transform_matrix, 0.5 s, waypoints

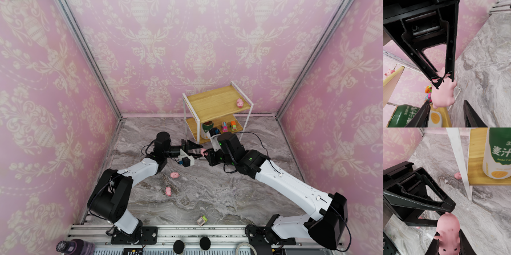R 289 -21 245, 52 55 -66, 48 -82 -31, 23. L 311 10 227, 8 -99 -10, -53 4 -85, 43. Camera -101 42 906, 63 1 -77, 0 -100 -1
right matrix: 0.710 0.478 0.517 0.289 0.154 -0.822 0.548 -0.021 0.687 -0.309 -0.658 0.245; gripper: 0.023
left matrix: -0.844 -0.531 0.079 0.311 -0.119 0.042 -0.992 0.010 0.523 -0.847 -0.099 0.227; gripper: 0.043

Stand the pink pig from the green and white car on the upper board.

right matrix: 0.673 0.350 0.651 0.301 0.071 -0.907 0.414 -0.048 0.736 -0.233 -0.636 0.306; gripper: 0.000
left matrix: -0.623 -0.750 0.222 0.322 -0.379 0.041 -0.924 0.051 0.684 -0.660 -0.310 0.210; gripper: 0.044
